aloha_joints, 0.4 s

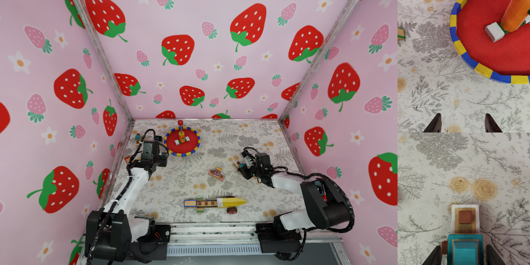R joints 13 84 28 8 -11 -12, 323 -192 45, 59 34 -73, 50 -87 0, 43. L joints -6 70 46 -25 -1 1, 335 268 154, 66 -7 -75, -12 -99 -1, 43. Camera -114 86 904, 63 -2 -78, -2 -100 2
[-0.101, 1.220, 0.807, -0.441, -0.015, 0.016, 0.46, 0.231, 1.474, 0.493, 0.140, -0.194, -0.213, 0.47]

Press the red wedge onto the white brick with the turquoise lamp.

[0.000, 1.330, 0.711, -0.137, -0.081, -0.027, 0.48, 0.211, 1.342, 0.487, 0.017, -0.210, -0.226, 0.48]
